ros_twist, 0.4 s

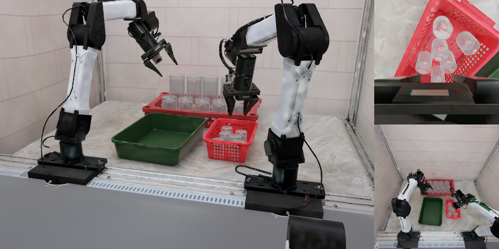R 251 -153 143, 21 12 -97, -47 88 0, 50. L 360 115 255, 2 -63 -77, -43 69 -58, 66. Camera -870 -264 489, 92 23 -33, 24 -97 0

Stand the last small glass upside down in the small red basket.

right_twist: {linear: {x: 0.061, y: -0.111, z: 0.034}, angular: {x: -0.02, y: 0.01, z: 0.01}}
right_gripper: {position: 0.089}
left_twist: {linear: {x: 0.000, y: 0.000, z: 0.000}, angular: {x: 0.00, y: 0.00, z: 0.00}}
left_gripper: {position: 0.066}
